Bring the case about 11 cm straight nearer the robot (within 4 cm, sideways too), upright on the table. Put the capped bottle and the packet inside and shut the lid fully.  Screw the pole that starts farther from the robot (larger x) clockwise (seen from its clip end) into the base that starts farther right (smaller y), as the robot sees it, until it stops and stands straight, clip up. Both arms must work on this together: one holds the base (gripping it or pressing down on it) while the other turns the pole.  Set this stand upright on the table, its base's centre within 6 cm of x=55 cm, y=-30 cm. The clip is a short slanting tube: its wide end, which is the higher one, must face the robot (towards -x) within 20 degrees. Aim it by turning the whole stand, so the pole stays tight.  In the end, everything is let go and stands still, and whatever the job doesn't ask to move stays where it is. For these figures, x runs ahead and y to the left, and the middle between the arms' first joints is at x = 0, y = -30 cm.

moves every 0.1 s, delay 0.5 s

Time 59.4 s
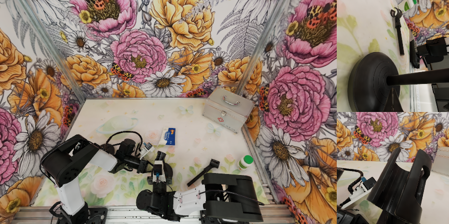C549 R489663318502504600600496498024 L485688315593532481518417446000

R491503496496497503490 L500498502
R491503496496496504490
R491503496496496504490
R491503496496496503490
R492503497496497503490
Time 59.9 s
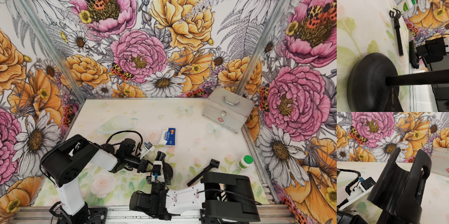C549 R489662318506503600600495494024 L485688315593532481517418446000

R493503498496497502530
R494503499496498503530
R496501500498499503520
R499496502501501503500
R500494502502502503500
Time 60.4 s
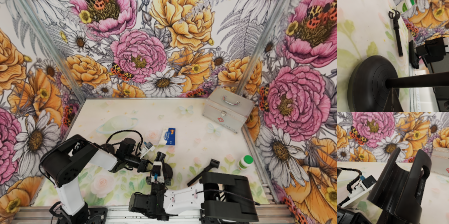C549 R488662317505504600600496495024 L485687316593532481517418445000

R500494502502502503500
R501494502502502502500
R503497501
R503498501
R503498501
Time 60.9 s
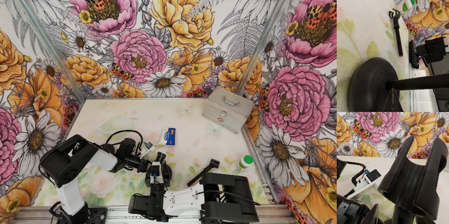C549 R487665316502509600600495499053 L485687316593532481517418445000

R502498501
R501498500
hold
hold
hold
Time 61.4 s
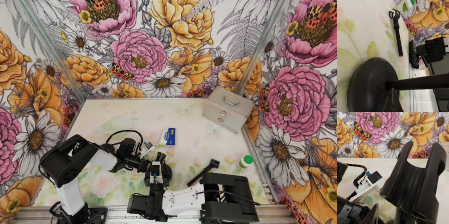C549 R486664316502509600600498498053 L485687316593532481517418445000

hold
L500506496499498504507
R500501500 L500511491498497508500
R500501500500498500500 L499514491498497508500
L496518492497497508500
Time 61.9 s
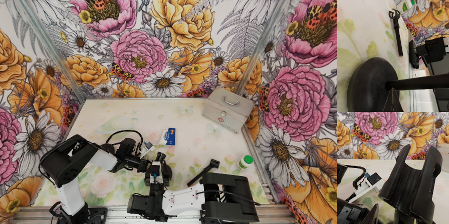C549 R486663316503508600600498498053 L485687316593532481517418445000

R500501500500497500500 L493521495497497509500
R498497500500496502500 L492522496497498510500
R497495500499495503500 L493519495498499508500
R496494500499493504500 L494515496498499506500
R494494500498491505500 L495513496498499504500
R493494500498489505500 L495513496497499505500
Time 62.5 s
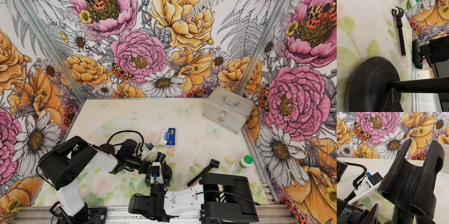C549 R487665316502507600600494499053 L486689315591538484523421444000

R490493500498485506500 L495513496497499505500
R488492499498481506500 L495513496497499505500
R489491499499476506500 L495513496497499505500
R488488498499472507500 L495512496496499504500
R487486497500469508500 L495512496496499504500
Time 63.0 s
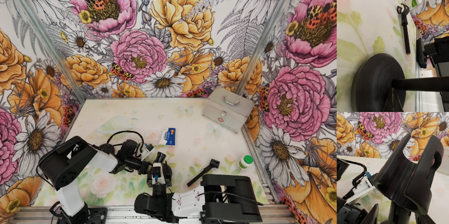C549 R488666316497507600600492504053 L486691315590540484525421443000

R485484495500467508500 L496511496496499504500
R484485493500465508500 L496511496496499504500
R484486491501464507500 L496510496497499504500
R485487489501465507500 L496510497497499504500
R485487487501465506500 L496510497497499503500
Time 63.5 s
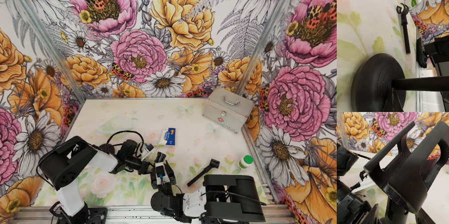C549 R488667316475510596596492526053 L486691315590540484525422443000

R485486485501465507500 L496510497497499503500
R485485484501466507500 L496510497497499504500
R486488482501466506500 L496510497497499504500
R486488480502467505500 L496510497497499503500
R488488480502467505500 L496510497497499503500
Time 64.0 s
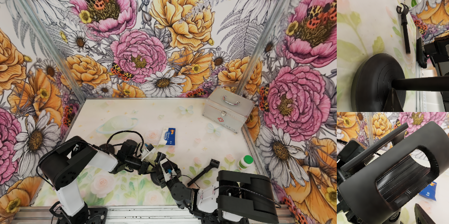C549 R488667317446513583583495555053 L486691315590540484525422443000

R488488479503467506500 L496510497497499503500
R490487478503467506500 L496510497497499503500
R491488477503467505500 L496510497497499503500
R492489476503466505500 L496510497497499503500
R492489477503466504500 L496510497497499503500
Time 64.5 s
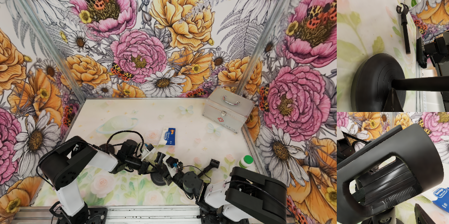C549 R487666318425514565565499576053 L486691315590540484525422442000

R491488478503465505500 L496510496497499503500
R491486478504464505500 L496510497497499504500
R493489478504464504500 L496510497497499503500
R496489478504463504500 L496510497497499503500
R498491478503463504500 L496510497497499503500
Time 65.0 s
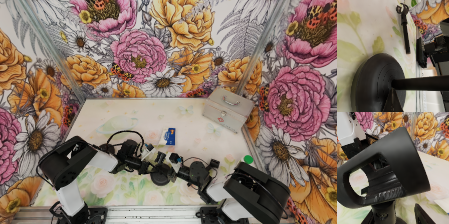C549 R487667317410513541541503591053 L486691315590540484525422442000

R499494478502463503500 L496510497497499503500
R501496479502465502500 L496510497497499503500
R502497480502466502500 L496510497497499503500
R504498482501470501500 L496510497497499503500
R504501484500474501500 L496510497497499503500
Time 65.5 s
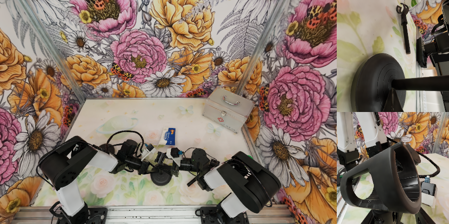C549 R486664316401509509509503600053 L486691315590540484525422442000

R505502486499480501500 L496510497497499504500
R506503487498484501500 L496510497497499503500
R506503488498488501500 L496510497497499503500
R505501489498490501500 L496510497497499503500
R505500490498492501500 L496510497497499503500
